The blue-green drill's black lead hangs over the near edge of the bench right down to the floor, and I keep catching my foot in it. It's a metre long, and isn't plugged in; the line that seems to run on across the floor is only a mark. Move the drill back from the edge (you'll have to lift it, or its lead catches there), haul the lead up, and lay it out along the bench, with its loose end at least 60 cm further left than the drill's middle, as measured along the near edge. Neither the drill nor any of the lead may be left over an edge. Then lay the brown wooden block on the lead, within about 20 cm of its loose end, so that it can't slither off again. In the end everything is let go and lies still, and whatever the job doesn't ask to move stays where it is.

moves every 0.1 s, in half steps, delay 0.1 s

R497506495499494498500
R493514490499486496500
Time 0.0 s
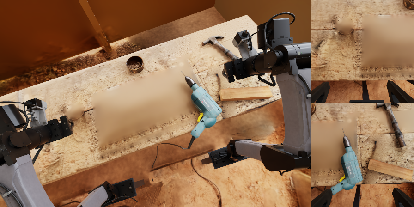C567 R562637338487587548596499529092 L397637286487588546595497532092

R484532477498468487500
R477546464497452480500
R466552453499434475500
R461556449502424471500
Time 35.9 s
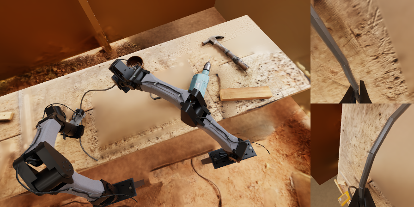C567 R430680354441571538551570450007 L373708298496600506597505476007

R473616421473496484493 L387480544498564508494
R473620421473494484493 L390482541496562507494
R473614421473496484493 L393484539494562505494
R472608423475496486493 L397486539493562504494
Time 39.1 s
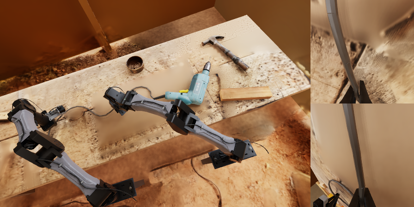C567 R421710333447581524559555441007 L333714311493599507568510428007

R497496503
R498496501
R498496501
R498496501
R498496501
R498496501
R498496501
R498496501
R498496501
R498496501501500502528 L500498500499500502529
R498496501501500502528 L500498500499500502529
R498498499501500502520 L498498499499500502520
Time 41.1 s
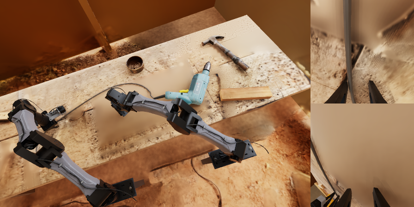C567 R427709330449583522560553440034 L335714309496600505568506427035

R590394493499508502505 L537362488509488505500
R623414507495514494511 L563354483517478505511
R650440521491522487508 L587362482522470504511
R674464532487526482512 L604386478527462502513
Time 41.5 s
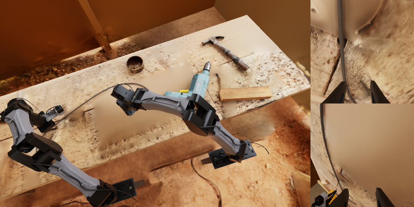C567 R443693328450583524558552437046 L345699303500600504574503432045

R688480528483528474509 L600402492532454503508
R696488520480528469513 L597412495536450504512
R697486512478526469509 L592412500538448505508
R701488504478526469513 L592412500538448505512
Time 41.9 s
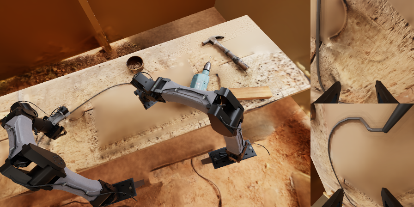C567 R471687335461589525551544426062 L366689295502599511586503449060

R706490502477524466509 L592410500538446505509
R707490498475524466513 L595414496539446503513
R708492494473522465509 L598416493539446501508
R708496488471520464513 L598418491538444499512
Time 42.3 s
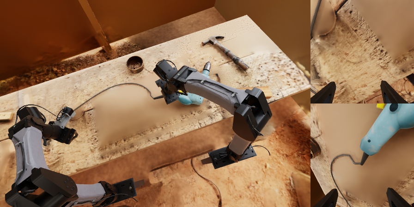C567 R500681340473593525540535415079 L384679289500598521595506470076

R708498481469516464508 L601418490538444499508
R700506477468514466508 L592424493534446497510
R695514476467514470505 L582432489531450494506
R685530473469512476500 L550448492524456497506
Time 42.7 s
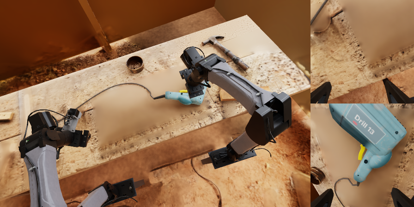C567 R530679344487597521529524407091 L402669286497594534599506491090

R679538473470512481500 L529462492517462499500
R669544472473510486500 L506472500512472501500
R659542478474508490500 L494476507511480505500
R654542480475508493500 L487478509510486507500
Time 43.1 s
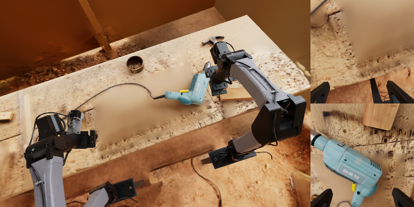C567 R559684345496599514517515403091 L408668283497593535600502503092

R651540484476508495500 L486476511512490510500
R648548485474508497500 L486476511512492510500
R646558486471508498500 L486476511512494510500
R631554493475506499500 L488478511512496510500
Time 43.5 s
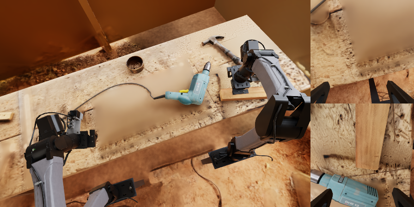C567 R585690345499600508505509400091 L407667283495593536600503506092

R622540502482504499500 L490480514510498507500
R591524508488500499500 L492484514508500507500
R567518507488498497500 L492488514507500504500
R536514498488494499500 L495490511505500504500
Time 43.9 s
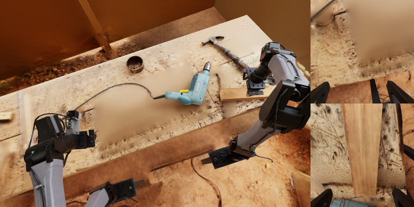C567 R601694347499600505499505400091 L407666283492592538600505507092

R518512495488494499500 L497492510
R513510491488496499500 L498492506
R513510491488496499500 L499494504
R513510491488496499500 L499494504
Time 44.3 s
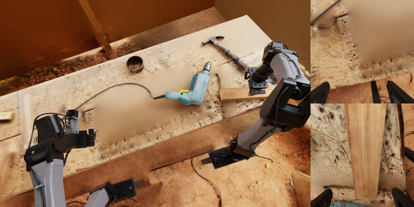C567 R602694347499600505500505400091 L406665284492592539600506507092

R513510491488498499500 L499496502
R510510486488498499500
R505506483490500499500
R501502482492500500500
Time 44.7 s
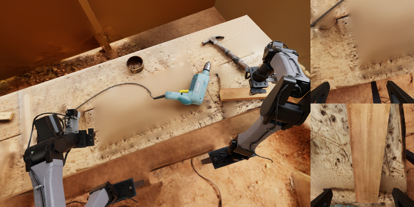C567 R604696348500600503501503400091 L406665284491591540600506507092

R500500487494500500500
R498500491
R499500496
hold
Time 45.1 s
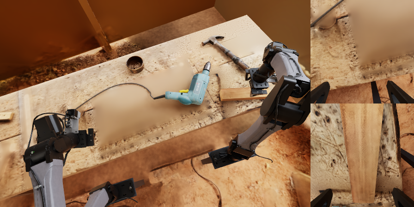C567 R604695346500600500501500400091 L406665284491591540600506507092

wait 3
R500506500
R500514500
R500528500
R498544499
R498562499
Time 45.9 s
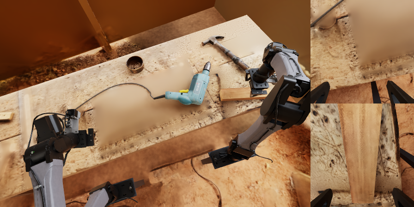C567 R604697346500600499501499400091 L406665284491591540600506507092

R499568502
R502562507
R503546511507498498500
R504538509507498498500
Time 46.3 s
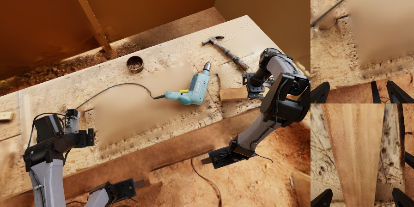C567 R603705345499600497501497400091 L406665284491591540600506507092

R502536507507498498500
R501536504
R499536502
R501532504
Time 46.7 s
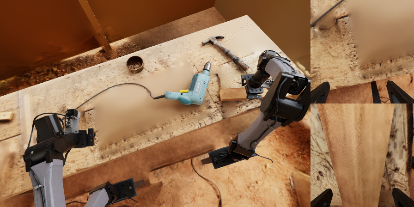C567 R603708345500600498502498400091 L406665284491591540600506507092

R499532502
R499534502
R500528500
R500522500
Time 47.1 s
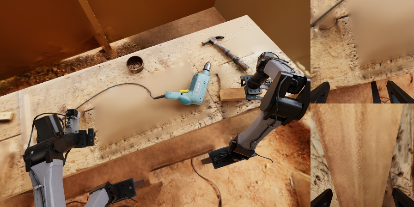C567 R604711345500600499502499400091 L406665284491591540600506507092

R499518502
R498516499
R498516499
R497516497
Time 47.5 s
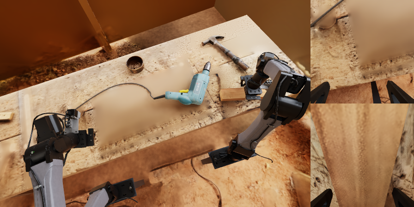C567 R604711346500600499502499400091 L406665284491591540600506507092

R498512499
R499506502
R501502504
hold
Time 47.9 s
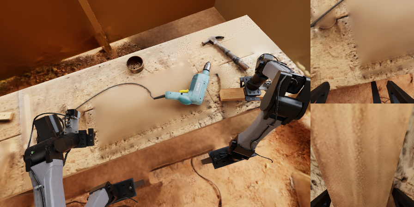C567 R604713346500600500502500400091 L406665284491591540600506507092

hold
hold
hold
R499500498498500501460
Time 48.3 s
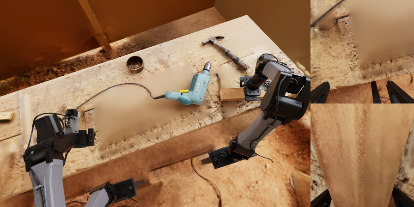C567 R604713346501600500502500400091 L406665284491591540600506507092

R499500498498500501460
R499500498498500501460
R499500498498500501460
R499500498498500501460
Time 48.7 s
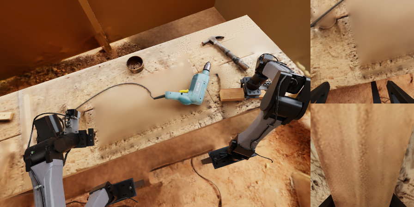C567 R604713346500600501502501400065 L406665284491591540600506507092

R499500498498500501460
hold
hold
hold
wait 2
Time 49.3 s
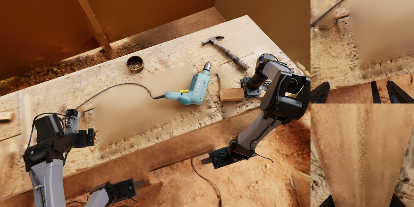C567 R604713346500600500502500400065 L406665284491591540600506507092

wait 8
R499490498
R497480495
R497454495
R495428494
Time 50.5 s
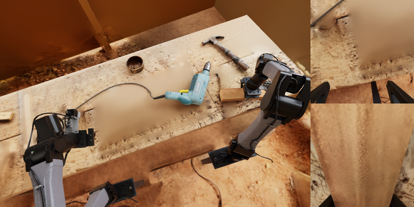C567 R603713345499600498503498400065 L406665284491591540600506507092

R488400492502498499490
R482380497509496496490
R453370484514490494490
R426366468518484495490
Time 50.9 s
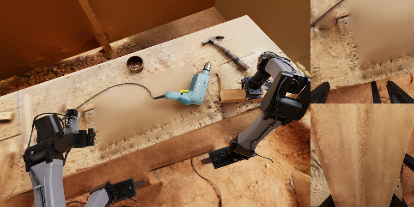C567 R601704341497600492504492400065 L406665284491591540600506507092

R391380453516476494490
R371404435513476498490
R357436425506476500490
R353454426504478499490
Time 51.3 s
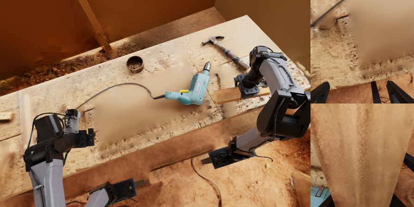C567 R582690334500600496521497402065 L406665284491591539600506507092

R349466439508478500490
R349472447510480501490
R348478449512482501490
R346480451512484503490
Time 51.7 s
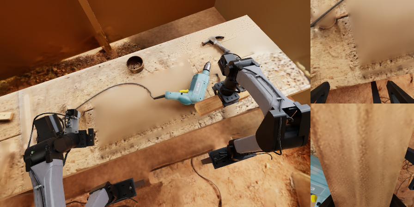C567 R556688324502600494541494409065 L406665284491591539600506507092

R344482450512486503490
R343480452511486505490
R338480461512488508490
R332476468512486510490
